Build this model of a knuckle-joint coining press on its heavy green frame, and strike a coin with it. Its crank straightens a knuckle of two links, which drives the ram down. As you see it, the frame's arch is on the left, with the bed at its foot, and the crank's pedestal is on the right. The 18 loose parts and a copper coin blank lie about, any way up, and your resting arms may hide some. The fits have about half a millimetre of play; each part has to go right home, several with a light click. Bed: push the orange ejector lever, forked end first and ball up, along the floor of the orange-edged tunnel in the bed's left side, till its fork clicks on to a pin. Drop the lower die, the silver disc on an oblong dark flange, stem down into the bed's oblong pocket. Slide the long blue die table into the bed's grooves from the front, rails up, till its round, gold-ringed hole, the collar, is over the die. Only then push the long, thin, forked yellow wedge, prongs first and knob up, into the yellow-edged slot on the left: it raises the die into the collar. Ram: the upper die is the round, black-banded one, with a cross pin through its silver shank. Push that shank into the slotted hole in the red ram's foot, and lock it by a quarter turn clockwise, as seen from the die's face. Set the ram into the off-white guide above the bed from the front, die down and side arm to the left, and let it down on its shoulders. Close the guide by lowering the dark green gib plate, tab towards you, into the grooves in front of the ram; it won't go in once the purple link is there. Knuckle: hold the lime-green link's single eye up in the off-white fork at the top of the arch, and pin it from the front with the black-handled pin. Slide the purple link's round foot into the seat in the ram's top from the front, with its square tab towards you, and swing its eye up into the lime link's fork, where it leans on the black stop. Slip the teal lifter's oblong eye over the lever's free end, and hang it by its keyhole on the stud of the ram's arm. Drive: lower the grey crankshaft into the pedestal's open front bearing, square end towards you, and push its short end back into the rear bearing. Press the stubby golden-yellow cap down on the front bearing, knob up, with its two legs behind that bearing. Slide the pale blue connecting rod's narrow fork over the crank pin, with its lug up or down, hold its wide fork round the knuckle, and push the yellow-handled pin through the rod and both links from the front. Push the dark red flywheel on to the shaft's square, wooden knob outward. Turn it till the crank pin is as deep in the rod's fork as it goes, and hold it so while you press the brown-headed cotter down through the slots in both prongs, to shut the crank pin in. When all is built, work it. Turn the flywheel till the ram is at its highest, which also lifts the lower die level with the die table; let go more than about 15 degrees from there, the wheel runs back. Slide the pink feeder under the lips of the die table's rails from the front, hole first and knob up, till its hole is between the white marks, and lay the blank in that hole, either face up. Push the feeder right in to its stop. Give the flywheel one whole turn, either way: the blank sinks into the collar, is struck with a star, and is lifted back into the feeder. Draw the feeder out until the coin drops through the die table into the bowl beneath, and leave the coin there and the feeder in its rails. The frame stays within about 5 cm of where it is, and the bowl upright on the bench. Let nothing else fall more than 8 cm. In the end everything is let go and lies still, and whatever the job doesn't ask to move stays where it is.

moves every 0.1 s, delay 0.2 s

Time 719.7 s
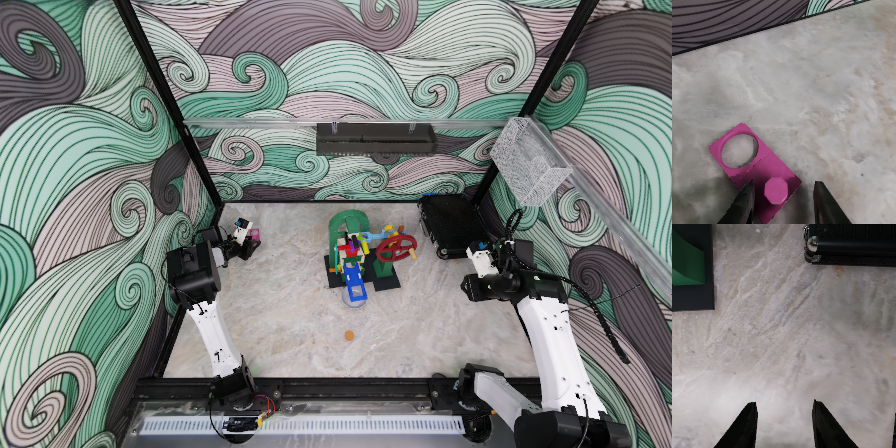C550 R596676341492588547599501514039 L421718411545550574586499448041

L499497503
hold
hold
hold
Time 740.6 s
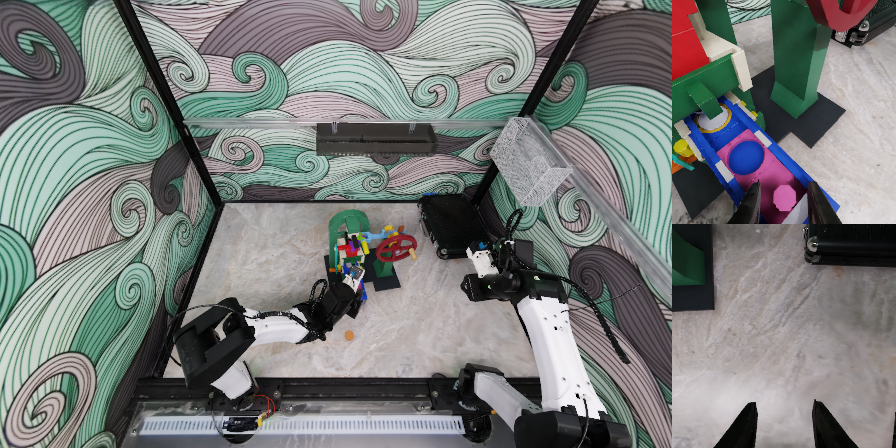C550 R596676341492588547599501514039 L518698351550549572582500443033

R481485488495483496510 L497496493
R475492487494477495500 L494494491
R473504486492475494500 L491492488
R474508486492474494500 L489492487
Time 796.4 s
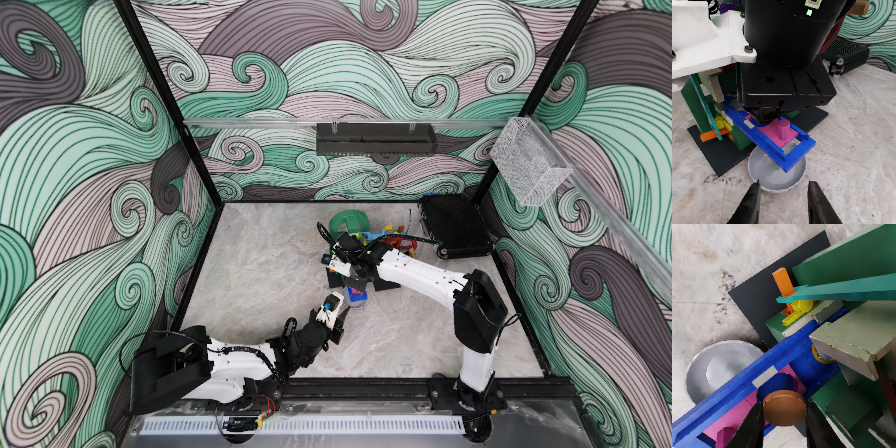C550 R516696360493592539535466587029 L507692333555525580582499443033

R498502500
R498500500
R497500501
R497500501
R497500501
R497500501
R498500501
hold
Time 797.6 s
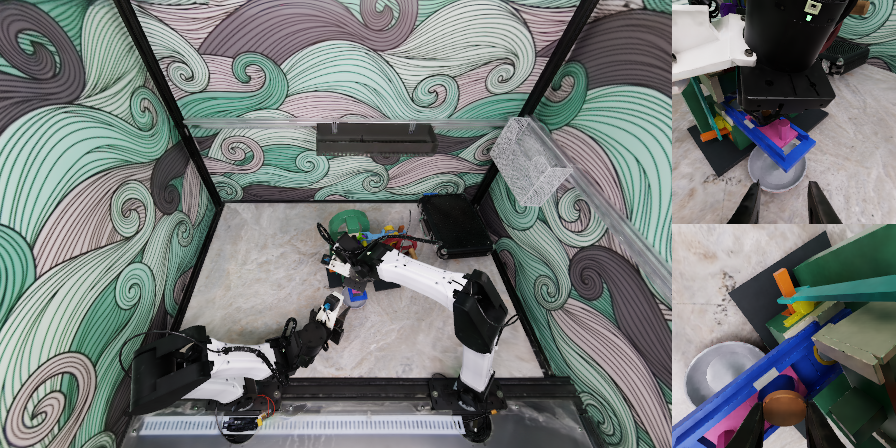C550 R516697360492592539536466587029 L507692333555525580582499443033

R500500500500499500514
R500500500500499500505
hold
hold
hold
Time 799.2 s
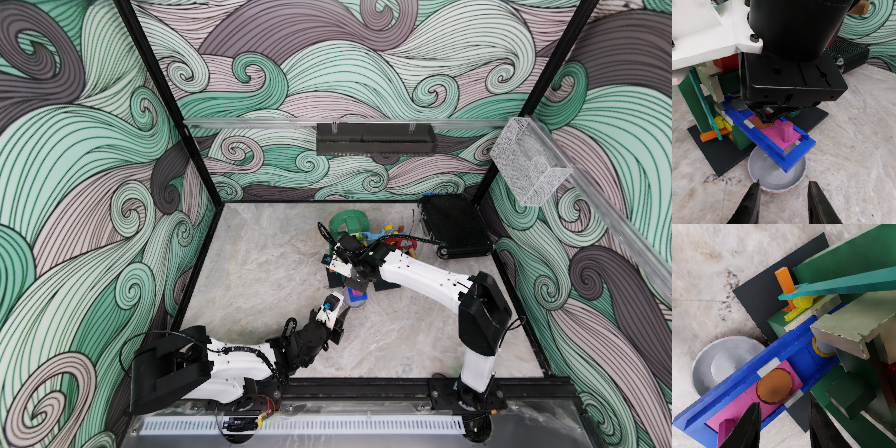C550 R517694359492592539535466587034 L507692333555525580582499443033

R499492499
R498493500
R498493500
R498493500
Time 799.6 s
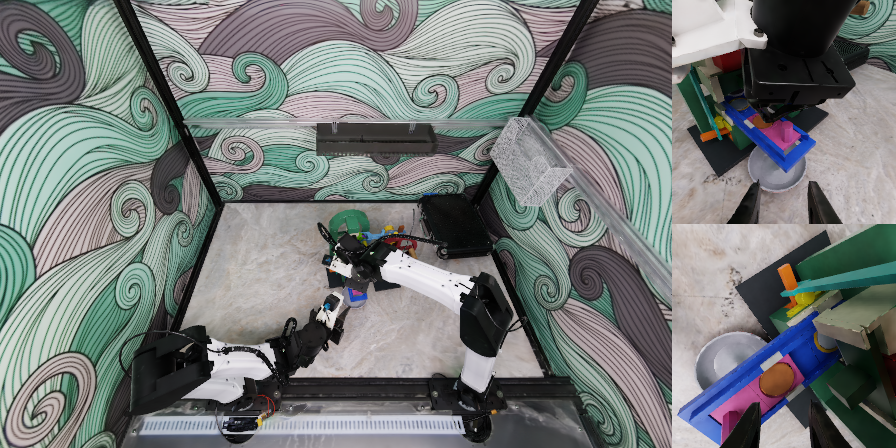C550 R517693358492592539535466587034 L507692333555525580582499443033

R499496500
R500498499
hold
hold
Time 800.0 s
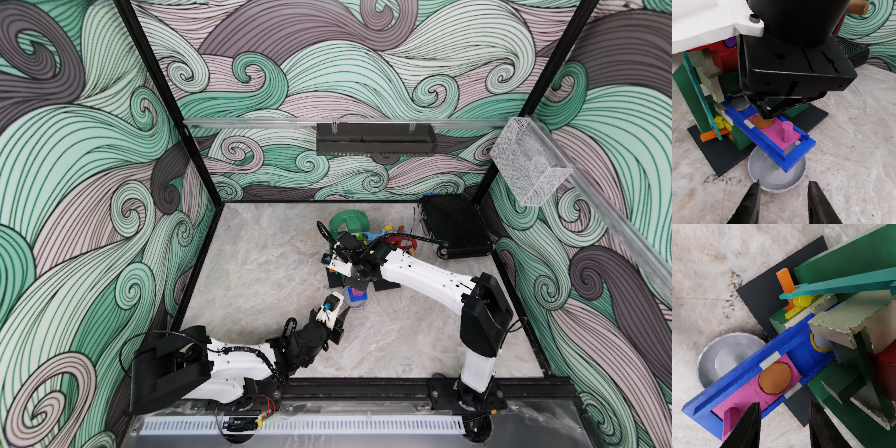C550 R516692358492592539535466587034 L507692333555525580582499443033

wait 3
R500497501
R500495500
R500490497
R501486494
R505481487
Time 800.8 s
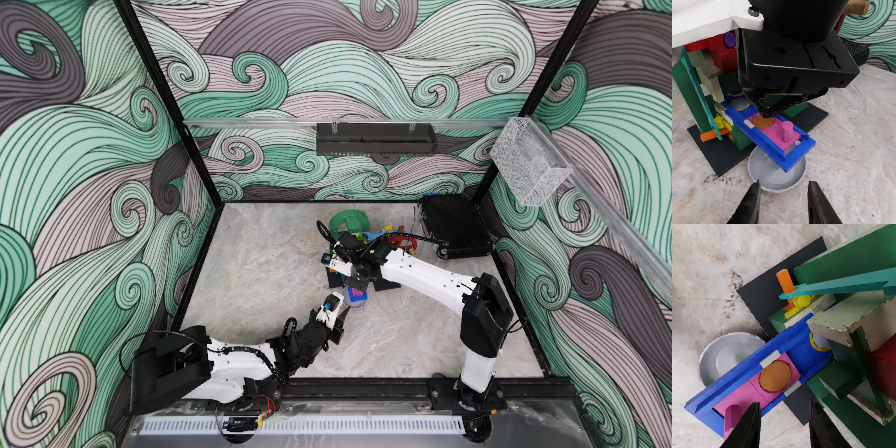C550 R516690358491592539535466587034 L507692333555525580582499443033

R509479481
R520481475
R529485472
R531494475498501496500
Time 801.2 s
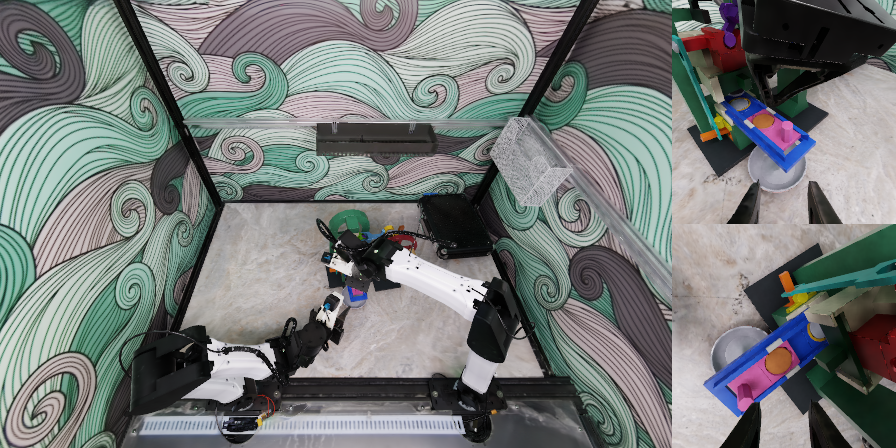C550 R517682353489591540535465587034 L507692333555525580582499443033

R533500475498503498508
R531502476499504501508
R525502476501507507505
R514498480504509514500
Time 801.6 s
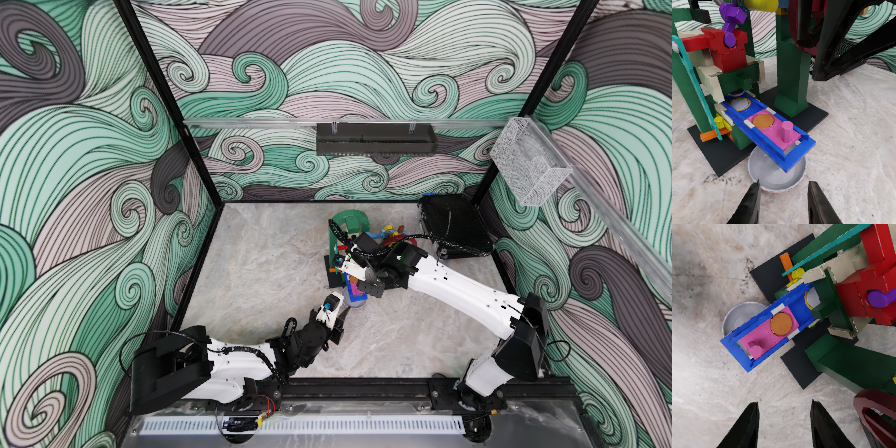C550 R527677345488590541537465586041 L507692333555525580582499443033

R503498488505512518500 L504500509498502502508
R497500495506513520500 L508500517497505504508
R498501502506515521500 L515503518498504502505
R501501506507516521500 L521507512500504500500
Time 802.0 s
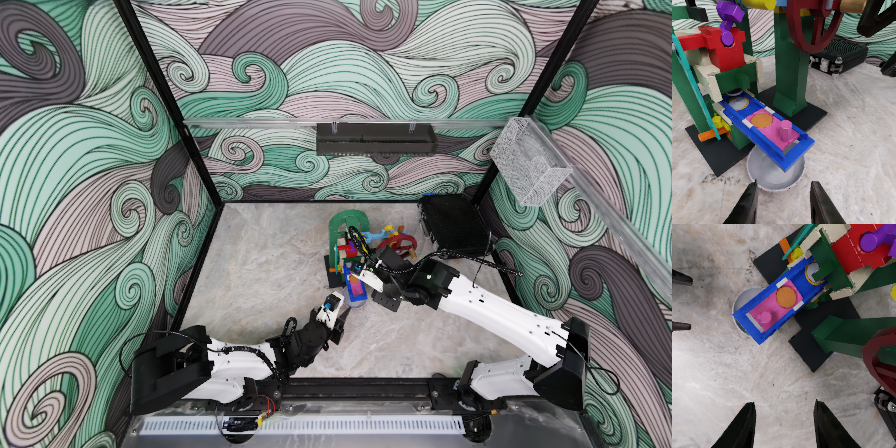C550 R532674338479585547550468580041 L507692335555527579582499443040

R506499511507518521500 L521509511502501499500
R508498514508519521500 L519500516504498496500
R512498516508519521500 L515486514506498493500
R516498518508520520500 L510480510506498492500
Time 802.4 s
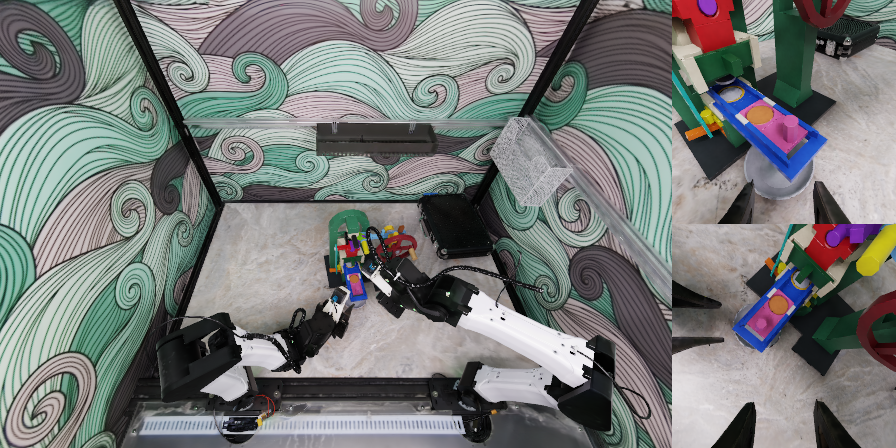C550 R535673337469577556566475571041 L511700340554534577581502442041

R518497518508520521500 L505482506505498494500
R518495518508519521500 L503486505504498496500
R519496517508518522500 L502489505504498497500
R519495517508517522500 L502490505503499497500
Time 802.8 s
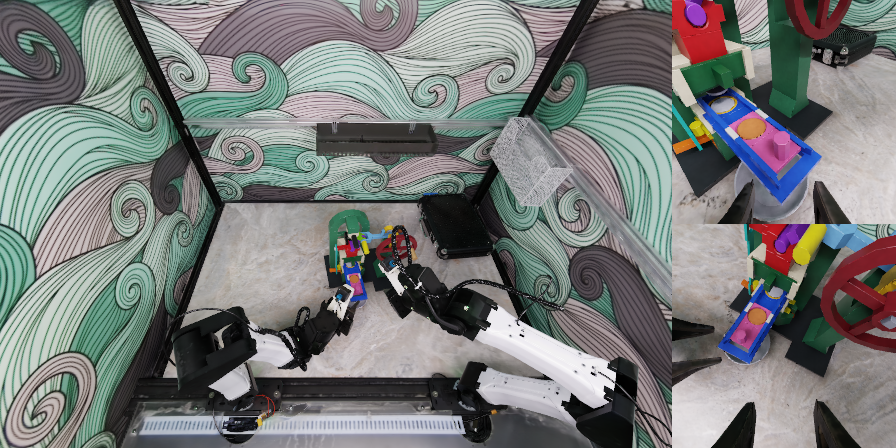C550 R541672339466567566582486556041 L514698341555529578582500442041

R519495517508516522500 L501492504503499498500
R518494517509516522500 L501495502
R518494519510515522500 L500498502
R518493520511515521500
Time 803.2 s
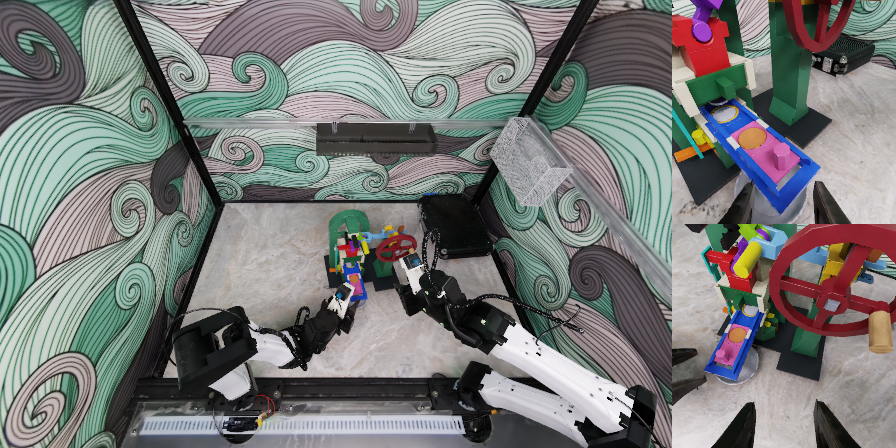C550 R549670342465554576591501541041 L514695342555526579582500443041

R520492523512515521500
R519491524513514520500
R513492520511510515500
R509492519510508512500
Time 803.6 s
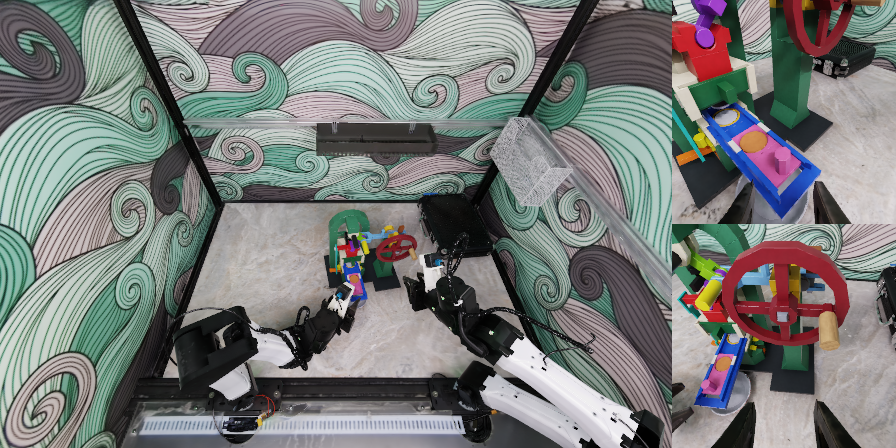C550 R556669346469541586595515527041 L514695342555525580582500443041

R506492519509506510500
R508496519508506509500
R506498516507505507500
R502500514506503505500
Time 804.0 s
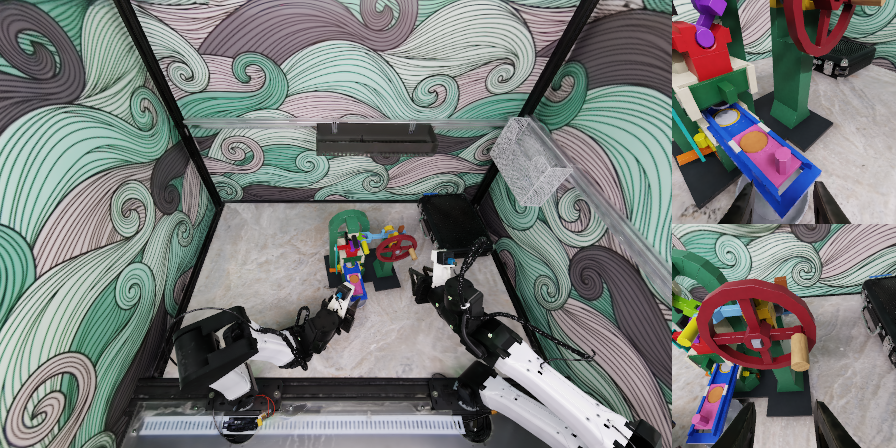C550 R560667351473530591595523520041 L514695342555525580582500443041

R499502514504501503500
R500504515503501503500
R500504515503501502500
R500504514503501502500
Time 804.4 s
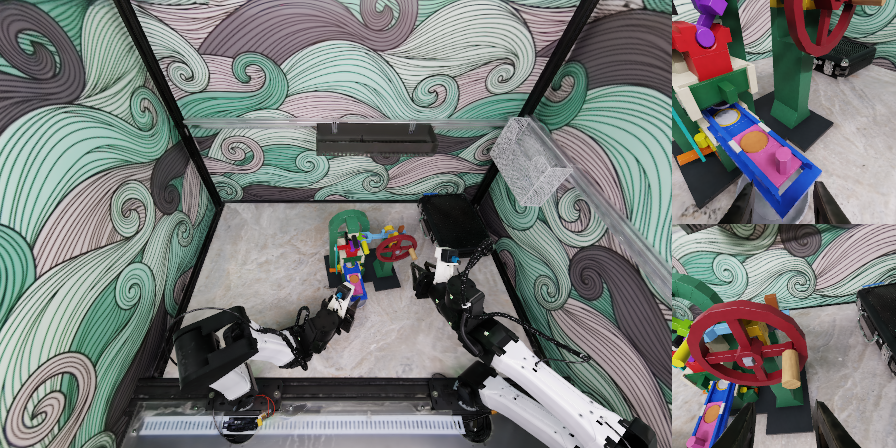C550 R561666354475526593595526518041 L514695342555525580582500443041

R499504511503500502500
R500505508
R500504505
R499505504
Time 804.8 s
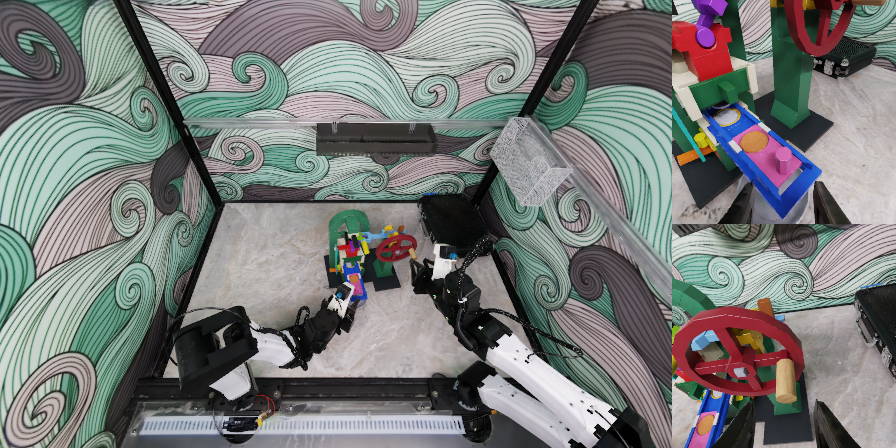C550 R561667357476525594595527518041 L514695342555525580582500443041

R499505504
R500506504
R500505503
R500502502
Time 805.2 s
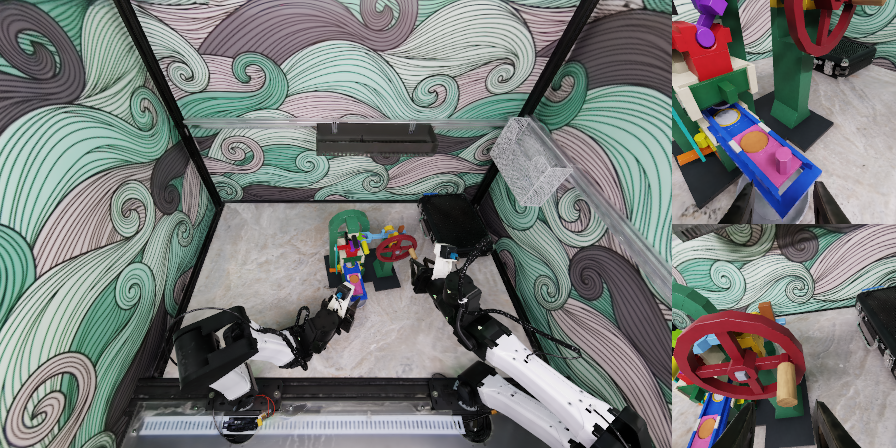C550 R561667357475524594595527518041 L514695342555525580582500443041

hold
hold
hold
hold
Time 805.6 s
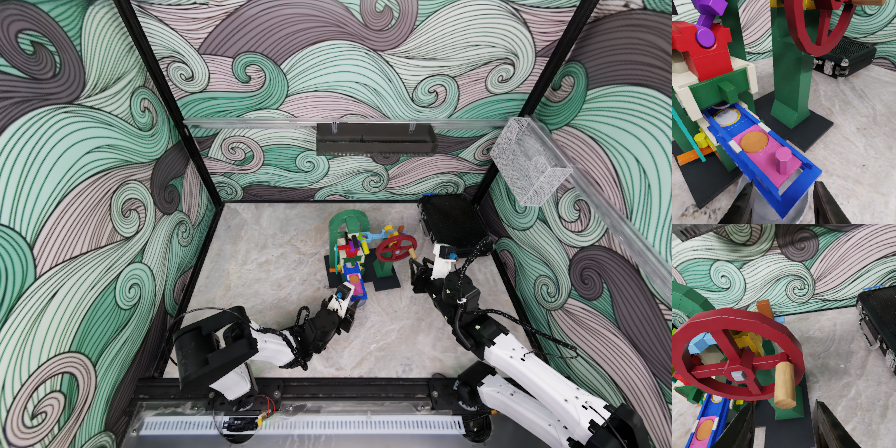C550 R560668358475523594594528518041 L514695342555525580582500443041

R501502500
hold
R499503504 L502501503
R498504508 L504502506
R496503512 L507503509
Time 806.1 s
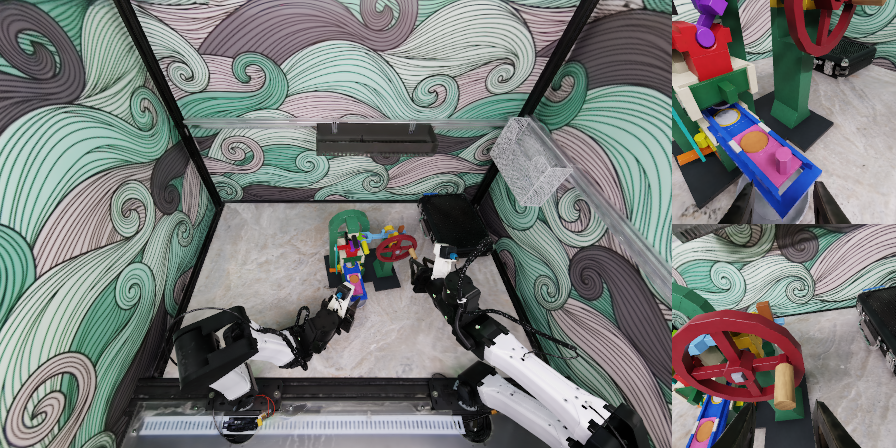C550 R561668358475523594594528518041 L514695342555525580582500443041

R496500512 L508501509
R496495509 L507498506
R497491509503499501500 L507495505
R497490509503499501500 L508495505502501497500
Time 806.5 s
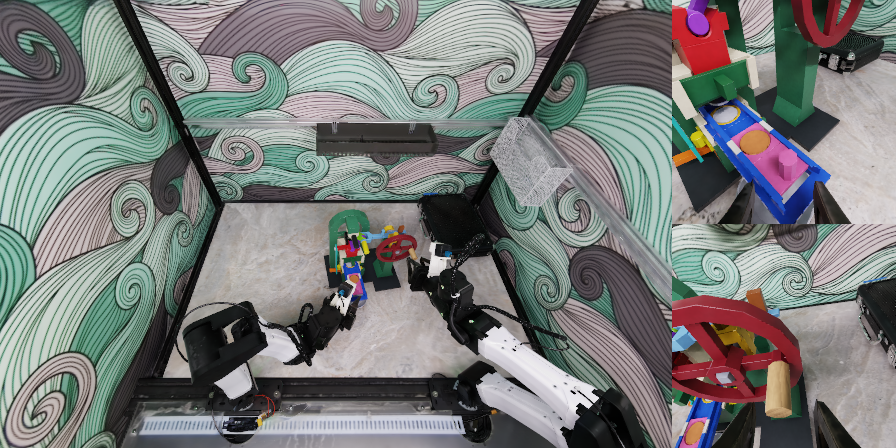C550 R560672361476527593595527517041 L515698345553528580583501444041

R497490509503499500500 L507495505501501498500
R496489508504499500500 L506496505
R496486508504499501500 L505495504
R496485508504500501500 L505497503
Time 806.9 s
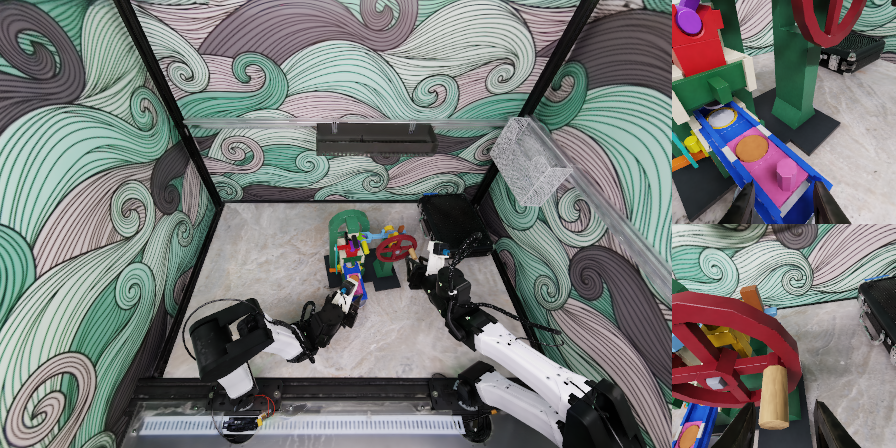C550 R560674363476528593595527517041 L517698347554527580583500444041

R497486508504500501500 L505498503
R497484506504500501500 L504498502
R497483505504500501500 L503497501
R498483504504500501500 L502497500
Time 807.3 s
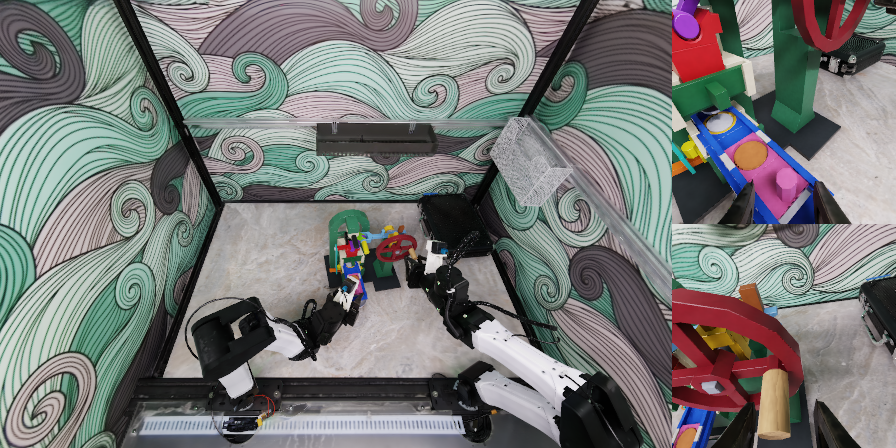C550 R559674364476528593595526517041 L518698348554527580583500444041

R497484504504500501500 L502497500
R497485504504499501500 L502497500
R498487503503499501500 L502497500
R499492502 L502497500
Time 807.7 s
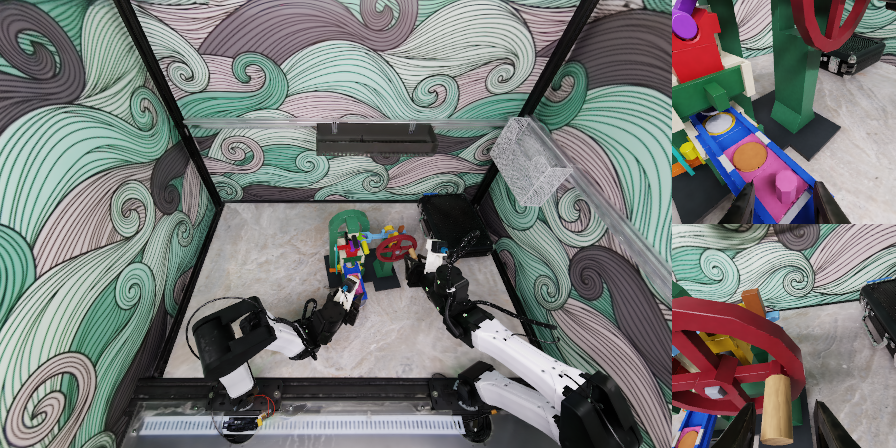C550 R559672365475526593595527518041 L518698348554527580583500444041

R500497501 L501498500
hold
hold
hold
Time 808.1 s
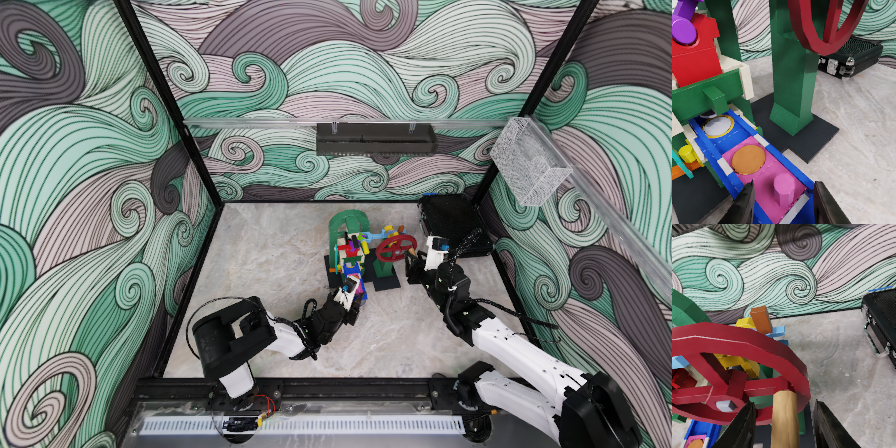C550 R559670365475524594595527519041 L518697348555526580582500443041

hold
R500501500500500500460 L500500500500500500460
R500501499500500500460 L500500500500500500460
R500501500500501500480 L500500500500500500481
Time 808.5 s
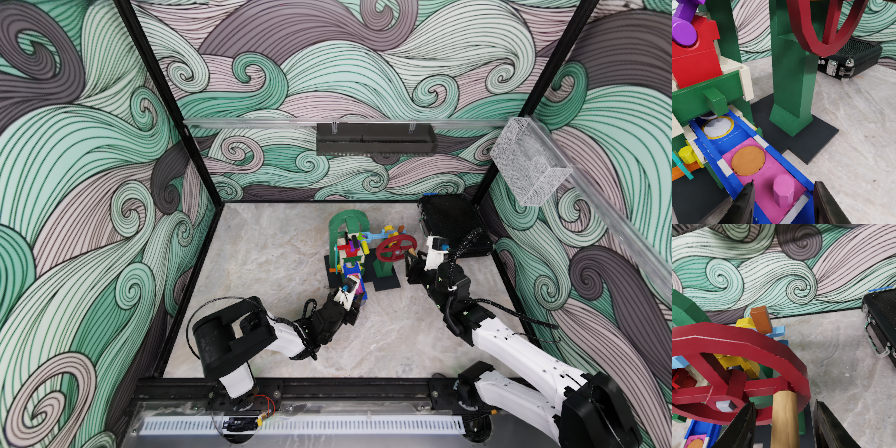C550 R559670365475524594594527519020 L518697348555526580582500443020

R499501499500500500485 L500500500500500500489
R499501499500500500485 L500500500500500500489
R500501500500500500485 L500500500500500500489
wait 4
L499500504500500500509
L498500508
L498500512
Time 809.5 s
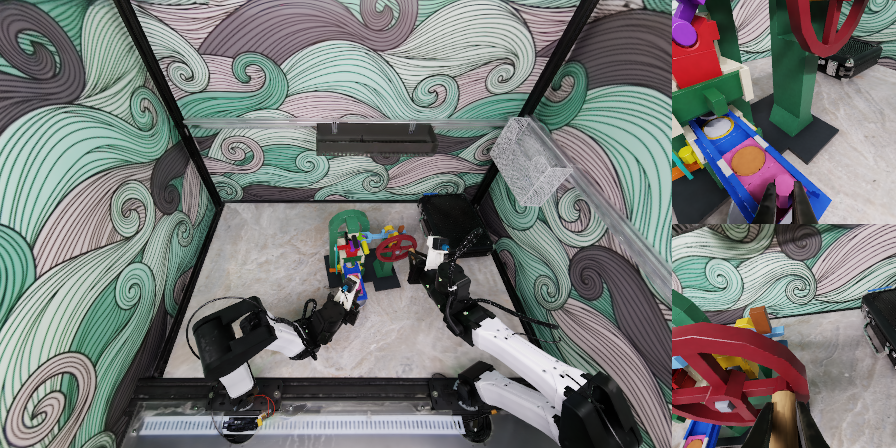C550 R559670365475524594595527518016 L518697348555526579582500443012

L498500512
L498500512
L498500512
L499500508
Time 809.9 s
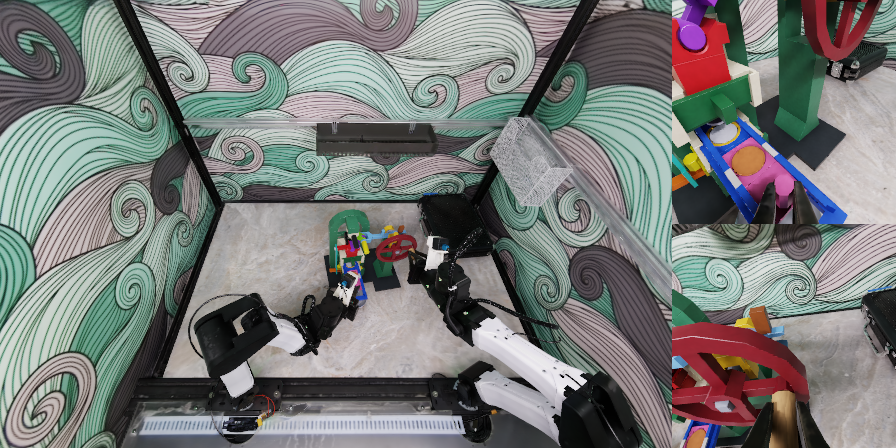C550 R559670365475524594595527518016 L517697352555526580583500444013

L499500507
L499500507
L499500508
L499500508
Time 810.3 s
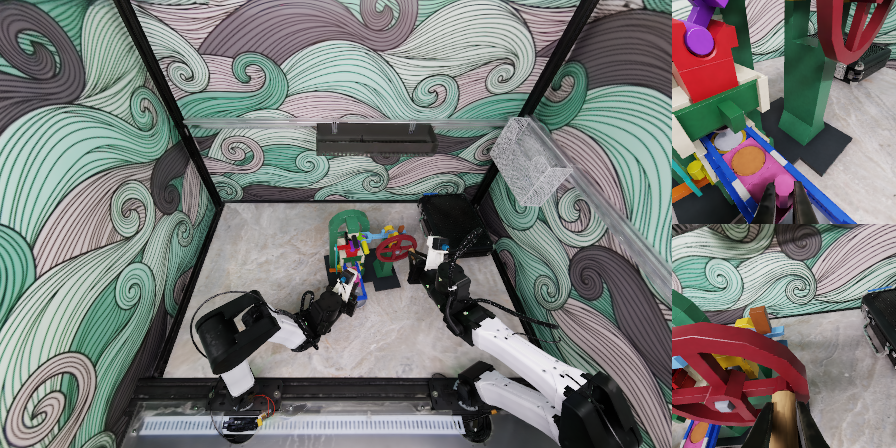C550 R559670365475524594595527518016 L517697355555526580582500443013

L499500508
L499500508501501501500
L499500505
L500500502
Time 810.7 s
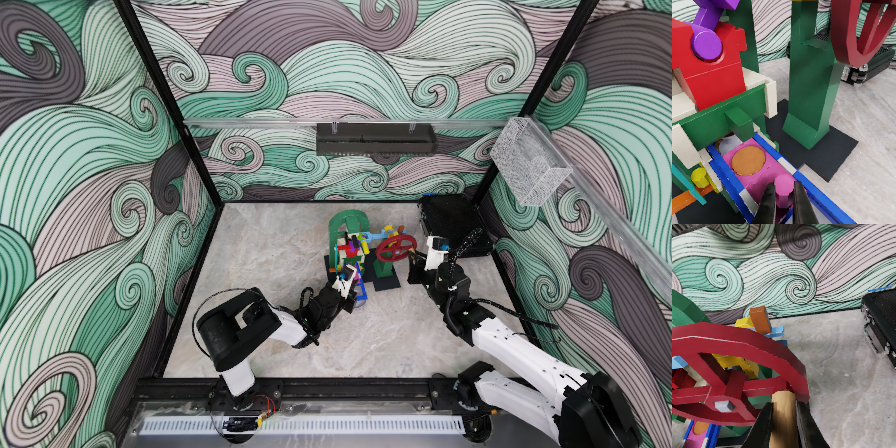C550 R559670365475524594595527518016 L516697358555526580583500444013

hold
hold
L500500503
L499500505
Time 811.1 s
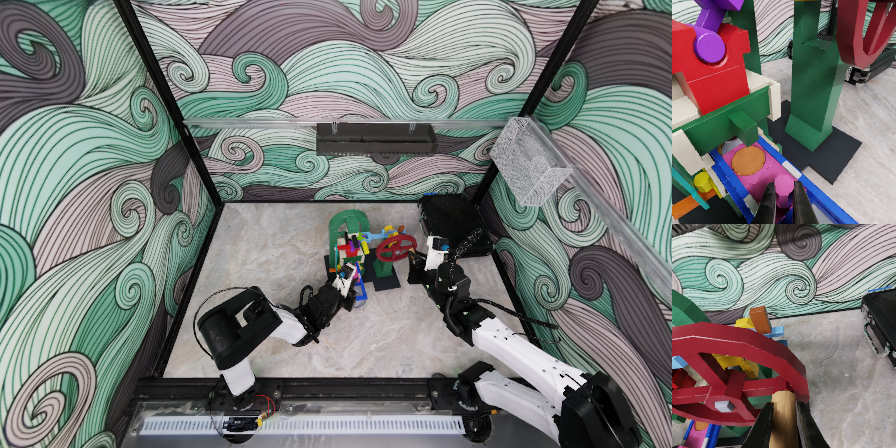C550 R559670365475524594595527518016 L516697358555526580582500443013

L499500507
L499500507499499500500
L499500507
L499500507
L499500507
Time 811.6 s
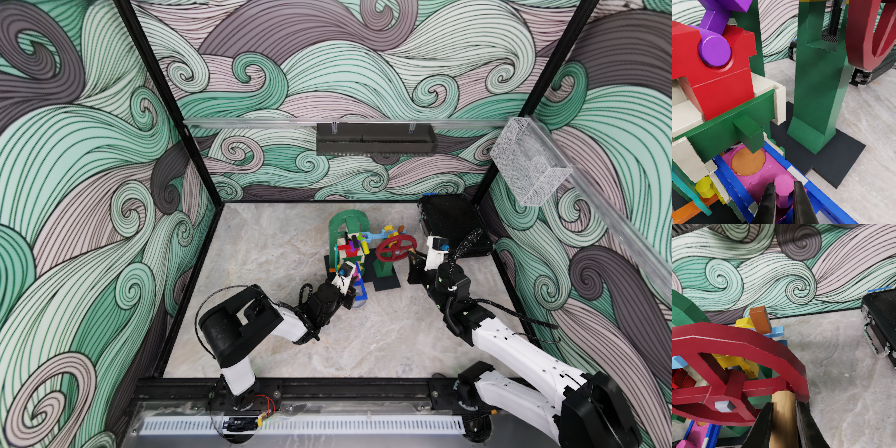C550 R559670365475524594595527518016 L516697360555526580582500443013

L499500507
L499500507
L499500507
L498500506
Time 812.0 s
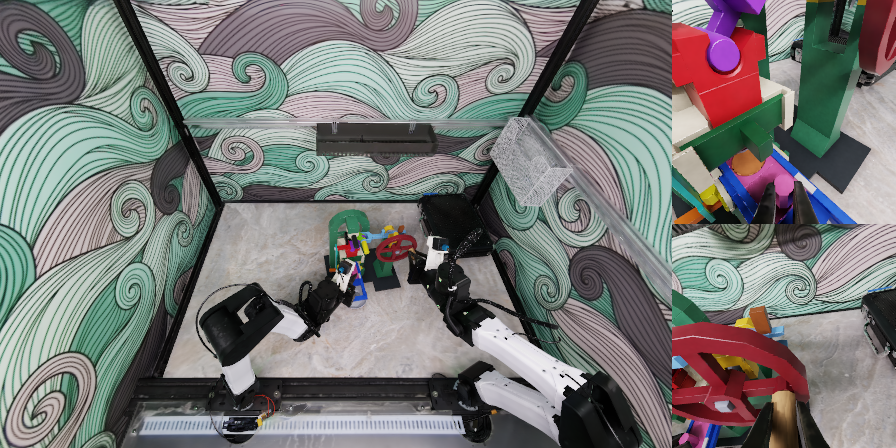C550 R559670365475524594595527518016 L515697362554526580583500444013

L498499505
L499499503
L499500502
hold
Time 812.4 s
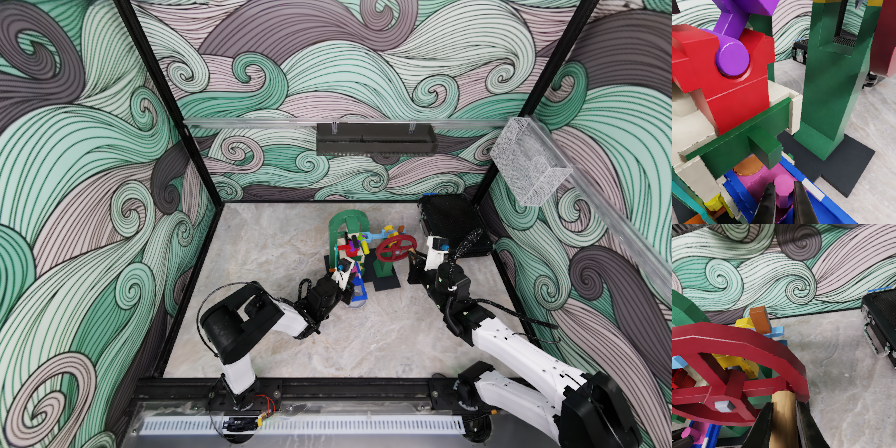C550 R559670365475524594595527518016 L515697364555526580582500443013

hold
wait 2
R499501499500500500507
R498503498
R498505498
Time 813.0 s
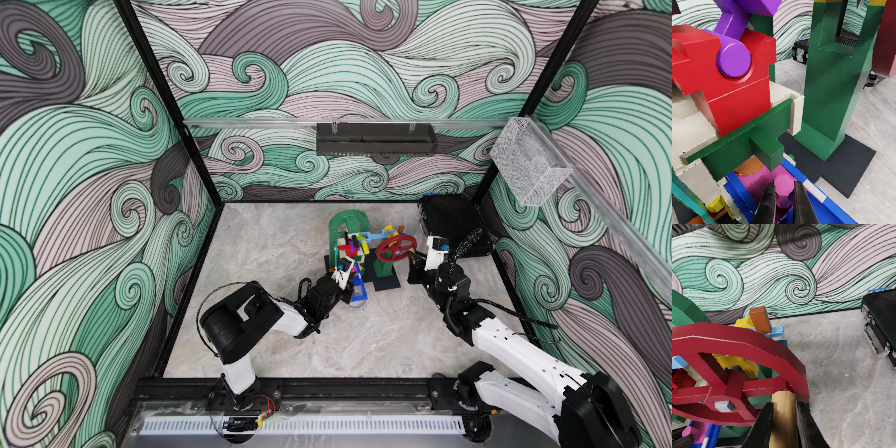C550 R559670365475524594595527518016 L515697364555526579582500443013

R498507499
R498511499
R497513498
R495513498
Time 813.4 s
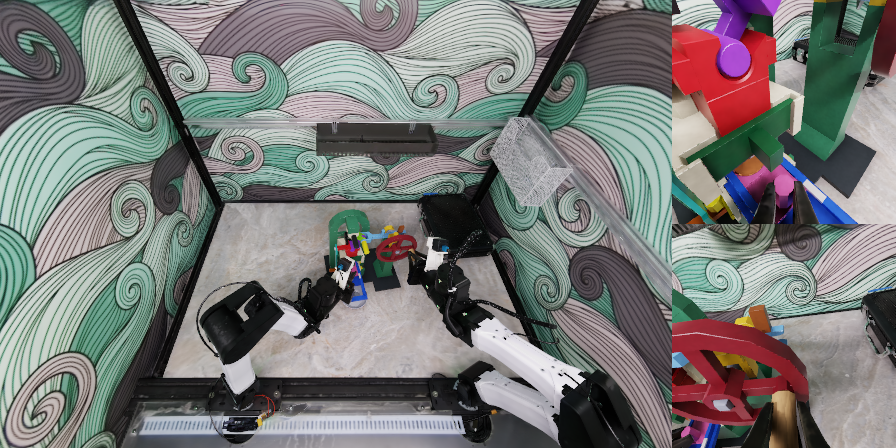C550 R559671365475523594595527519016 L515697364555526579582500443013

R494511498
R494509498
R494508498
R493506498
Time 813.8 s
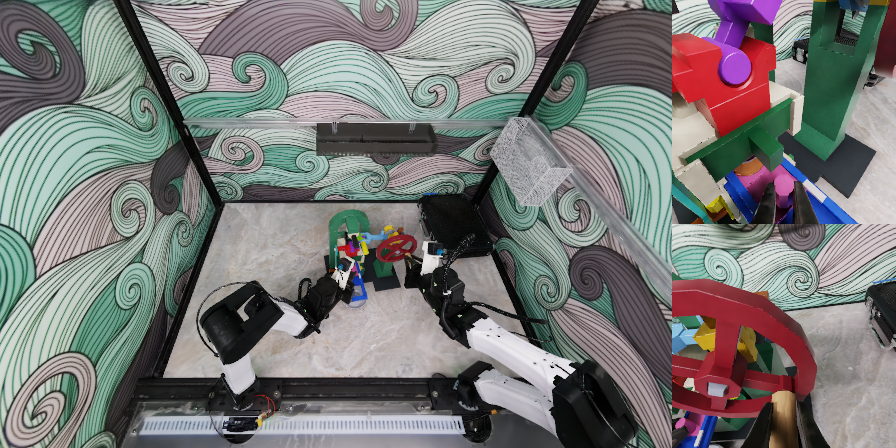C550 R556676365474525593595526520016 L515697364555526579582500443013

R492506498
R492505498
R492504498500502502500
R493503498500503502500
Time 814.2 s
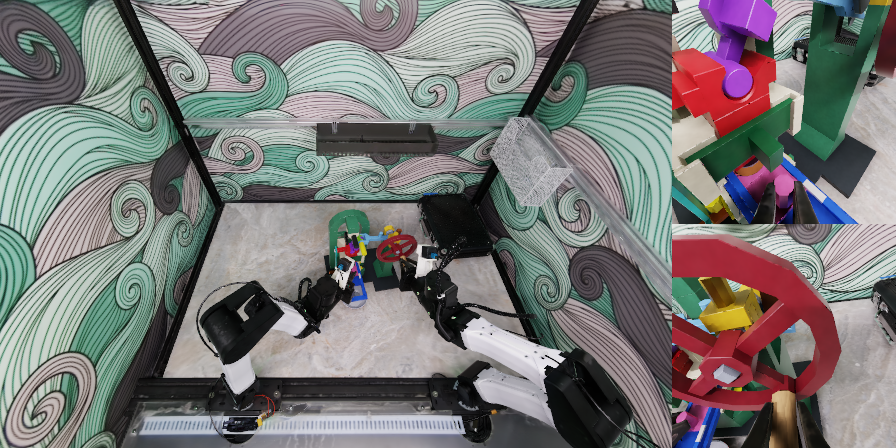C550 R553679364473525593595525521016 L515697364555526579582500443013

R492503498500503502500
R491502497500503502500
R491502497500503501500
R494500498500503501500
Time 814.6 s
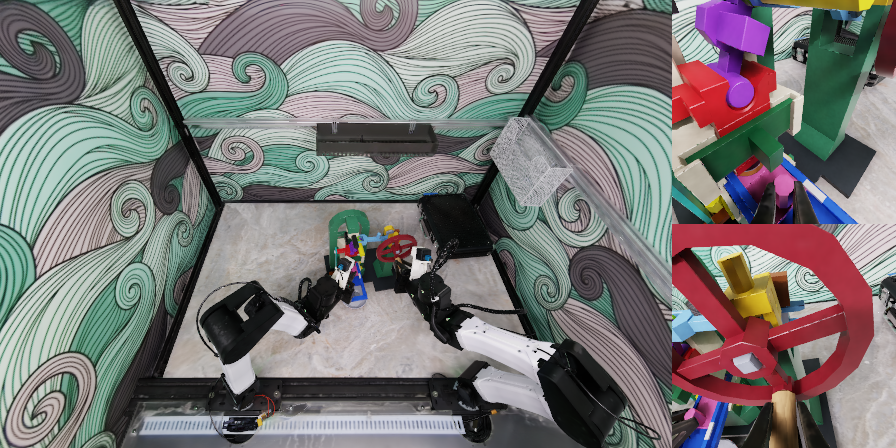C550 R549680363473524593594526521016 L515697364555526579582500443013

R496500498
R492500497498501501500
R486501496498499501500
R481500495498498501500
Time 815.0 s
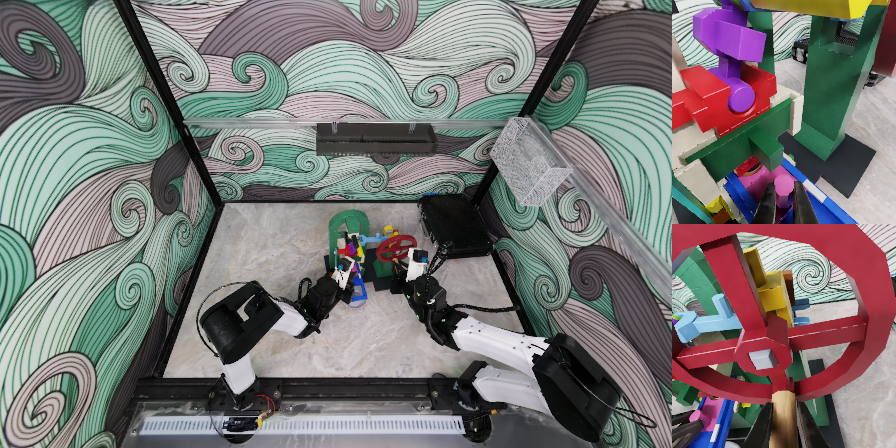C550 R548680363474523594594526520016 L515697364555526579582500443013

R480499494498497501500
R482500494497497500500
R483500494497497500500
R483499494496497500500
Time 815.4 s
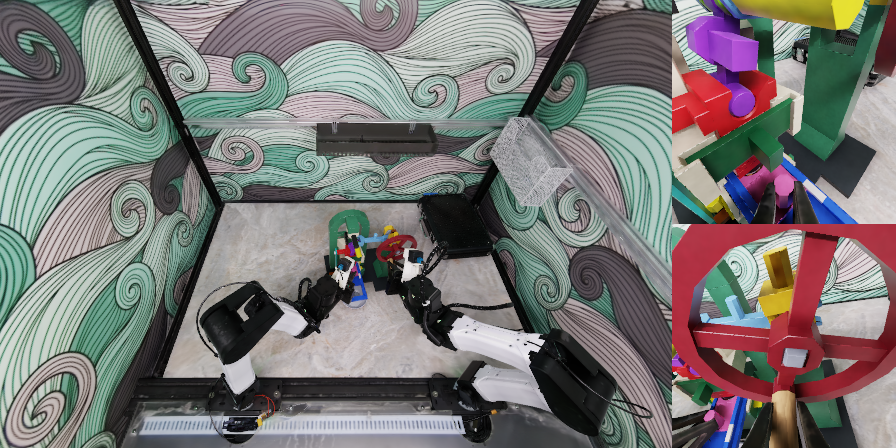C550 R543679362473522594594527521016 L515697364555526579582500443013

R483499494496497500500
R484498494496497499500
R484497495496497499500
R484495495497497499500
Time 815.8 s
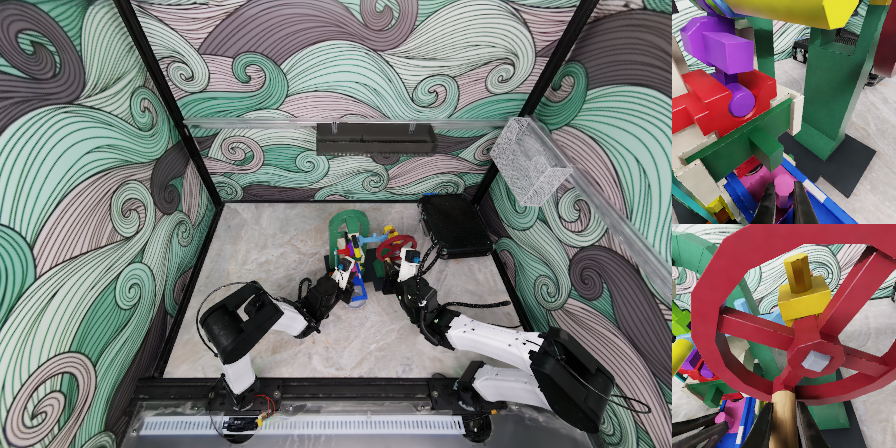C550 R541678362474522594594527520016 L515697364555526579582500443013

R484493495497497500500
R485491495498497501500
R485489496498497501500
R487487496499497502500
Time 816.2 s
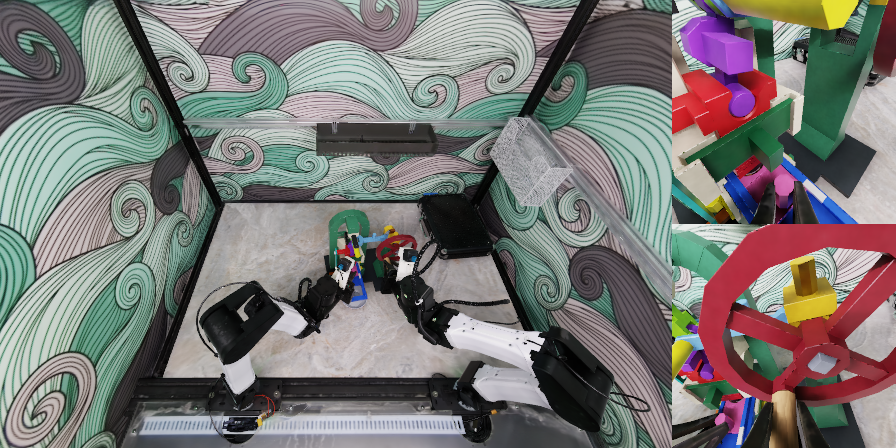C550 R541677362476524594595525517016 L515697364555526579582500443013

R487486496499498502500
R488484497500498503500
R489483497500498504500
R488481497501498505500
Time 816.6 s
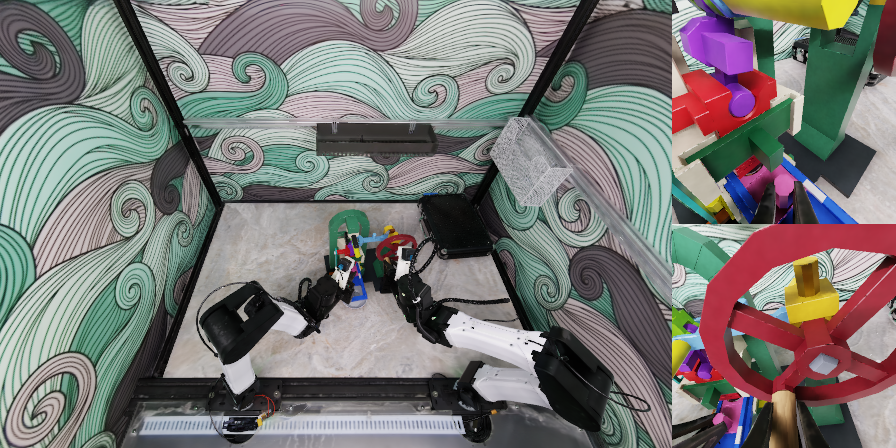C550 R541677362478526594596523516016 L515697364555526579582500443013

R488478497501497505500
R487474496502497505500
R487470496502497506500
R488466497503497507500
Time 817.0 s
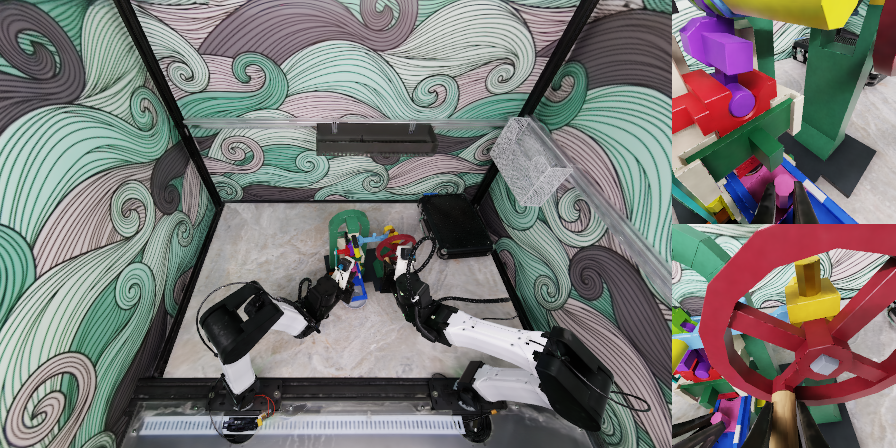C550 R541677362479528594597521515016 L515697364555526579582500443013

R490462498503498507500
R491459498504497508500
R492456498505498509500
R494453499506498510500
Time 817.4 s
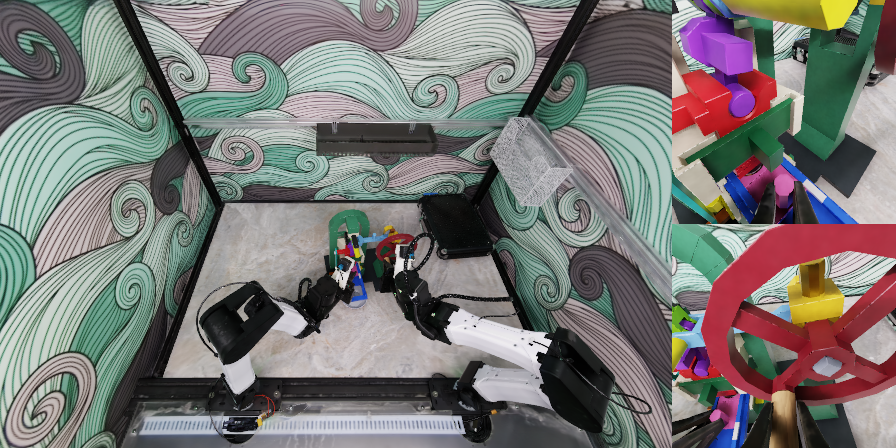C550 R541677362480531593597519515016 L515697364555527579582500443013

R496450499507498511500
R499447500507498511500
R502444501508499512500
R504443501509500512500
